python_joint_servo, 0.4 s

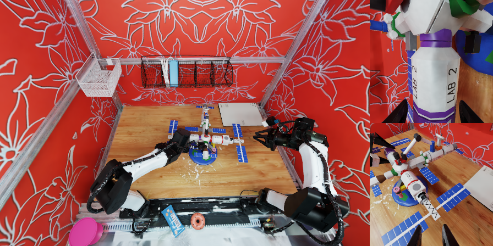R joints -25 65 64 -65 -55 -62, 262 -275 262, 57 65 -51, 75 -66 -1, 26. L joints -42 81 47 -3 -16 68, 328 68 156, 76 -31 -57, -59 4 -81, 64. Camera -148 96 863, 64 -2 -77, -3 -100 1
right.servo_j([-0.435, 1.140, 1.121, -1.137, -0.965, -1.083])
right.gripper.move(0.026)
left.servo_j([-0.725, 1.407, 0.816, -0.049, -0.286, 1.184])
left.gripper.move(0.064)

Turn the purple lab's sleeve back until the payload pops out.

left.servo_j([-0.725, 1.406, 0.813, -0.049, -0.286, 1.185])
left.gripper.move(0.060)
